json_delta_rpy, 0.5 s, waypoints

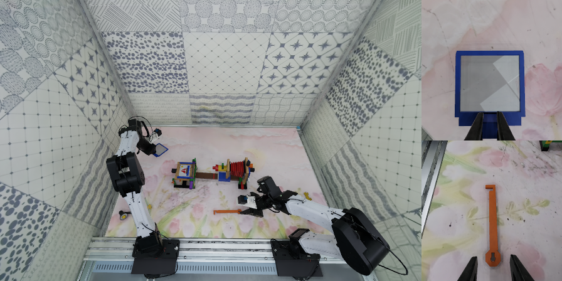R 163 -84 56, -1 71 -70, 100 2 0, 35. L 473 406 89, 26 -18 -95, -58 -81 -1, 16. Camera -95 65 906, 62 1 -78, 1 -100 0

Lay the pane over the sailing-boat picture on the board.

{"right": {"position": {"x": -0.1, "y": -0.6, "z": -0.7}, "rotation": {"roll": -0.1, "pitch": 0.0, "yaw": 0.0}}, "left": {"position": {"x": -93.4, "y": -61.8, "z": 52.1}, "rotation": {"roll": -2.7, "pitch": -5.9, "yaw": -48.0}, "grip": 0.00}}
